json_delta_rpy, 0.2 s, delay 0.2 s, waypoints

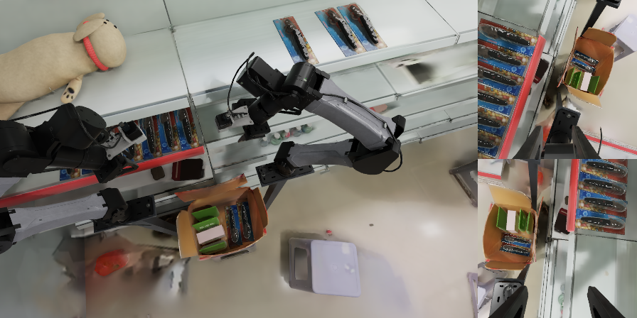R 85 -138 248, 14 52 -84, 97 10 23, 60. L 55 162 271, 15 -40 -90, -94 -34 0, 30. Camera -233 -52 816, 37 -10 -92, -27 -96 0

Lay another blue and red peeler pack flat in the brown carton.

{"right": {"position": {"x": 37.3, "y": -48.8, "z": 76.1}, "rotation": {"roll": 5.9, "pitch": -5.5, "yaw": -18.7}}, "left": {"position": {"x": 0.1, "y": -0.1, "z": 0.1}, "rotation": {"roll": 0.8, "pitch": 0.0, "yaw": -0.2}}}
